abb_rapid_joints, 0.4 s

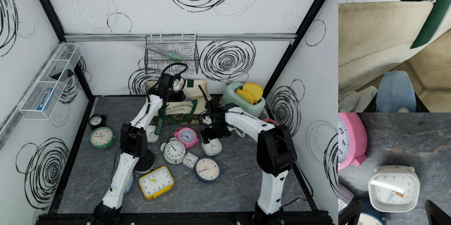R joints 21 114 89 -61 0 1, 364 -159 78, 6 3 -100, 34 -94 -1, 93. L joints -23 154 154 -43 19 -7, 600 -6 145, 52 -57 -64, -51 -81 30, 38. Camera -126 74 886, 64 -1 -77, -1 -100 0
T_ROB_R: MoveAbsJ [20.6,114.2,89.1,-61.2,-0.2,1.4], vmax, fine, tool0;
T_ROB_R: g_MoveTo 92.9;
T_ROB_L: MoveAbsJ [-22.7,154.3,154.0,-42.8,18.8,-6.7], vmax, fine, tool0;
T_ROB_L: g_MoveTo 38.3;

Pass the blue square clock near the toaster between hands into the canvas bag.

T_ROB_R: g_MoveTo 93.6;
T_ROB_L: MoveAbsJ [-22.8,154.4,155.0,-43.5,19.0,-6.5], vmax, fine, tool0;
T_ROB_L: g_MoveTo 24.3;
